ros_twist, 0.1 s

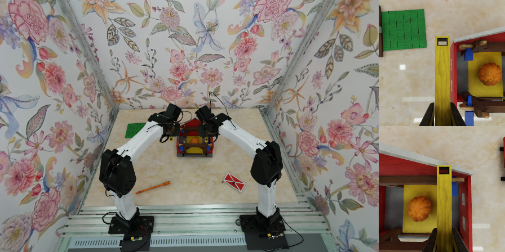R 425 -62 163, 51 2 -86, -2 -100 -3, 15. L 409 132 185, 49 -3 -87, -1 -100 2, 16. Camera -130 47 872, 65 -2 -76, -1 -100 1

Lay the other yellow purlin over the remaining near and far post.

right_twist: {linear: {x: 0.004, y: 0.003, z: -0.033}, angular: {x: -0.04, y: 0.05, z: 0.05}}
right_gripper: {position: 0.000}
left_twist: {linear: {x: 0.000, y: 0.000, z: 0.000}, angular: {x: 0.00, y: 0.00, z: 0.00}}
left_gripper: {position: 0.000}
